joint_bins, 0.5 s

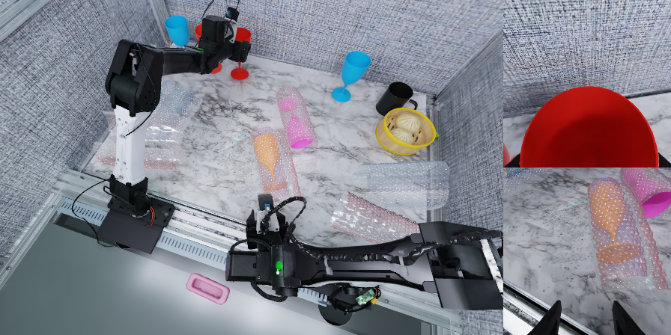R joints 106 76 34 -35 55 74, 74 -59 92, 76 35 -55, 42 -91 1, 49. L joints -9 129 93 13 0 1, 637 202 144, 91 -15 -38, -16 -99 -1, 79. Camera -91 -80 710, 41 13 -90, 30 -95 0

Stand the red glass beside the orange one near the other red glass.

128 128 128 128 128 128 138 128 128 129 128 129 128 183
